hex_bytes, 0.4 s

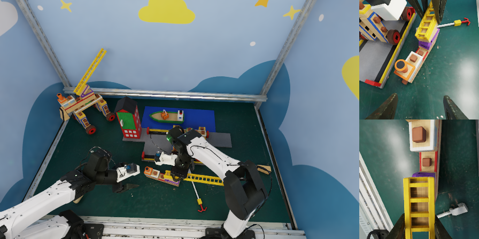R 16 801 330, -20 97 -17, 27 22 94, 31. L -159 792 314, 75 62 23, 21 11 -97, 61. Camera 901, 3 78 62, 100 -3 0

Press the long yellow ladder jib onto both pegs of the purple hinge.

7CC7E98546B596F774FFF800800800800800800544
